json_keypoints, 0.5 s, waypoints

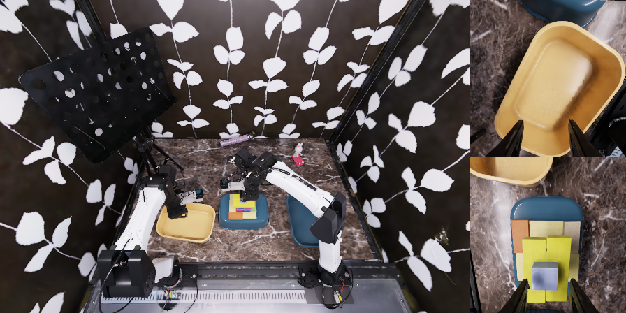R 265 20 178, 1 24 -97, 100 0 1, 43. L 219 273 135, 7 -19 -98, -94 -34 -1, 50. Camera -101 71 899, 62 -2 -78, -1 -100 2
{"right": {"points": [264.7, -8.1, 294.5, 234.2, 20.4, 177.8, 296.8, 20.3, 178.1]}, "left": {"points": [210.4, 295.1, 252.6, 186.2, 260.7, 134.8, 252.4, 284.5, 135.3]}}

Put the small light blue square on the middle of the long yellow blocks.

{"right": {"points": [230.4, -120.8, 324.5, 204.7, -86.0, 207.1, 274.3, -95.9, 210.1]}, "left": {"points": [211.0, 295.6, 252.5, 186.6, 260.7, 135.0, 252.4, 284.4, 135.1]}}
